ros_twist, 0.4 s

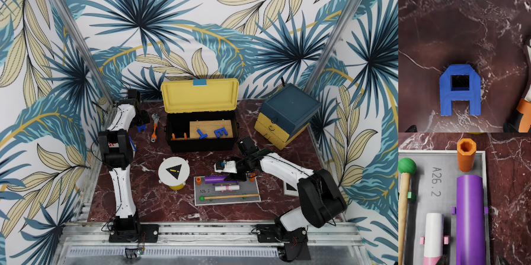R 228 -86 77, 0 60 -80, 100 6 5, 39. L 530 352 66, 30 12 -95, 36 -93 0, 65. Camera -146 11 974, 56 2 -83, 0 -100 -2

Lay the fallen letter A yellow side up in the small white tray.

right_twist: {linear: {x: 0.000, y: 0.000, z: 0.000}, angular: {x: 0.00, y: 0.00, z: 0.00}}
right_gripper: {position: 0.038}
left_twist: {linear: {x: 0.015, y: 0.007, z: -0.034}, angular: {x: 0.00, y: 0.00, z: 0.00}}
left_gripper: {position: 0.066}
